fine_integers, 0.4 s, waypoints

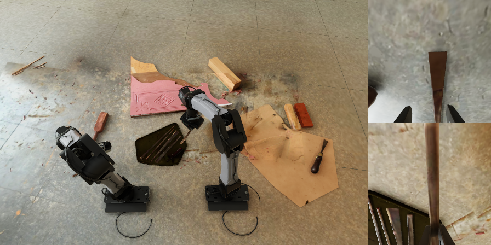R 315 -75 79, -4 -1 -100, -58 -82 3, 10. L 159 414 43, 0 0 -100, -89 -45 0, 39. Camera -188 -6 980, 51 -3 -86, -2 -100 2
31540,-7483,7895,29692,-9467,-479,1034,15859,41367,4322,-26753,16380,23,3893

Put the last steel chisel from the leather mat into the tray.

29692,8554,6830,28901,-12224,125,0,15543,41195,4069,-26781,16513,51,3936
